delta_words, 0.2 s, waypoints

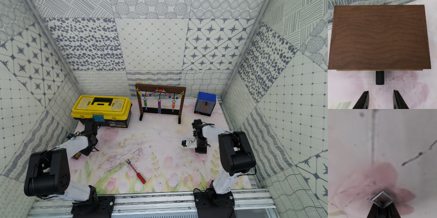R 249 861 373, 15 99 -3, 20 0 98, 12. L -462 821 367, -55 82 17, 30 0 95, 31. Camera 876, 1 77 64, 100 -2 0

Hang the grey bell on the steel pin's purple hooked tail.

R left 1 up 12 away 1 tipaway 0 close 11 L right 5 up 3 away 3 tipaway 1 cw 3 open 1
